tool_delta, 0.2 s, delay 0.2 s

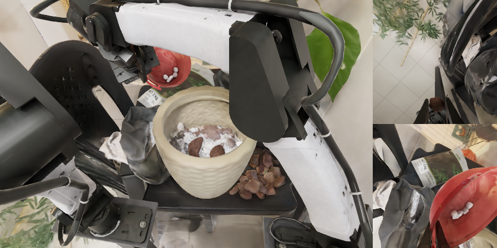R -138 344 468, 1 76 65, 93 -25 28, 4. L -417 351 294, -19 96 19, 68 0 73, 19. Camera 707, -6 77 63, 100 8 0

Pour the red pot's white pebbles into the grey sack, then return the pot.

R516448535491516512496 L500500500500500500481
